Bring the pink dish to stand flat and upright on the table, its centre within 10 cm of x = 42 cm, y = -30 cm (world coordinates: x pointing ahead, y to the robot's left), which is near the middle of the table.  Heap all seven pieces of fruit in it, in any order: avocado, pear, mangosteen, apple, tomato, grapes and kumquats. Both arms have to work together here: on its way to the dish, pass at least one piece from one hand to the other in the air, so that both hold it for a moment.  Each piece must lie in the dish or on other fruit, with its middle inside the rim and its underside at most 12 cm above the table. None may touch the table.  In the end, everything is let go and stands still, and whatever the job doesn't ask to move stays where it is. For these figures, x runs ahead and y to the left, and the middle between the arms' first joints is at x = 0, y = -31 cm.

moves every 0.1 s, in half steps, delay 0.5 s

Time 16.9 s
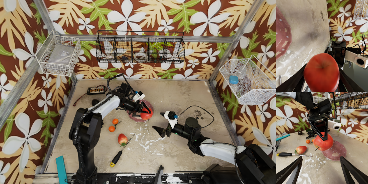C551 R532677347416519551552502585095 L524678355587545479540411478067

R477496527502504504500
R479496523
R488498516
R488498514
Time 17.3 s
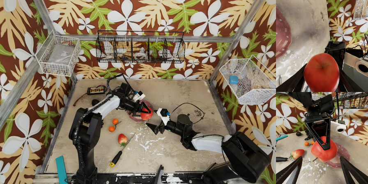C551 R526677351416517552553500585095 L524678355587545479540411478067

R488498514
R486498516
R486500516
R488498514
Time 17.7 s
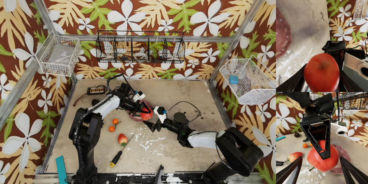C551 R522677354416517552553500585095 L524678355587545479540411478067

R492500512
R496498508
R498498506498504504495
R500498506498504504495
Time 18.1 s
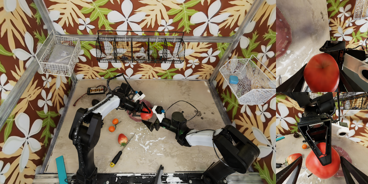C551 R520677355416517552553499585095 L524678355587545479540411478067

R500498506498504504490
R500498506500504502490
R500498506500502502490
R500498504500502502490
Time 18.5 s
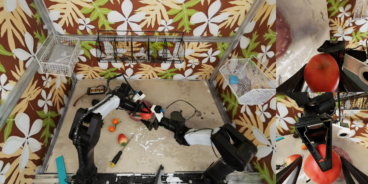C551 R519677356417517553553499585094 L524678355587545479540411478067

R500498502500500502490
R500500500500500500490
R500500500500500500490
R500498500500500500490
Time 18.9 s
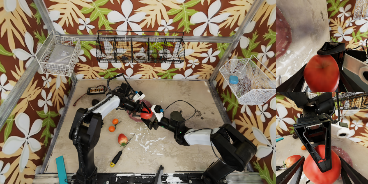C551 R519677356417516554554500584080 L524678355587545479540411478067

R500500500500500500490
R500500500500500500495
R500498500500500500495
R500500500500500500495
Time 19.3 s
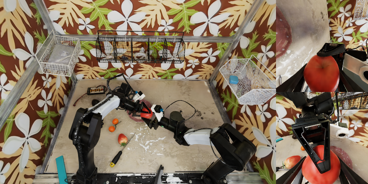C551 R519677357417516554555500584073 L524678355587545479540411478067

R500500500500498500505
R500498500
hold
L498500500500500500529
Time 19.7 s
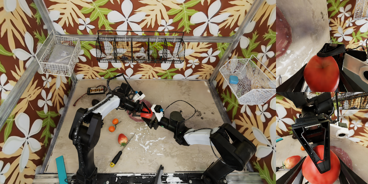C551 R519677357417516554555500584072 L524678355587545479540411478067

L498498500500500500529
L498498500500500500518
hold
R500504498 L480490504
L462482509
L440472511
